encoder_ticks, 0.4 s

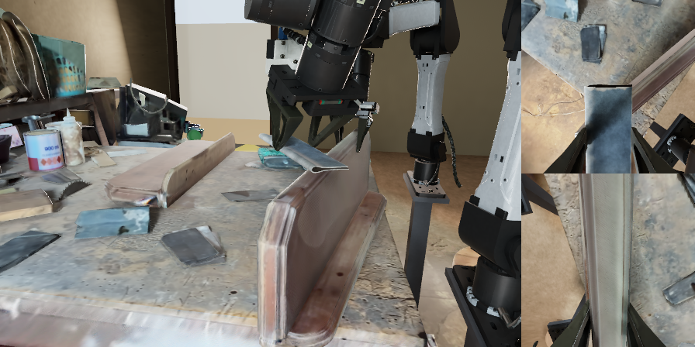R joints 48 94 84 -68 -8 -30, 211 -12 173, 3 25 -97, 98 -20 -2, 37. L joints 23 85 89 -85 27 72, 280 317 250, 31 -35 -88, -78 -63 -2, 51. Camera 220 812 354, 20 -94 -29, -98 -21 0
2594,3117,3003,1276,1955,1707,37,2311,3011,3064,1080,2351,2870,51

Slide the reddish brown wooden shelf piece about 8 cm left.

2632,3170,3093,1334,1940,1740,24,2312,3011,3064,1080,2351,2872,40
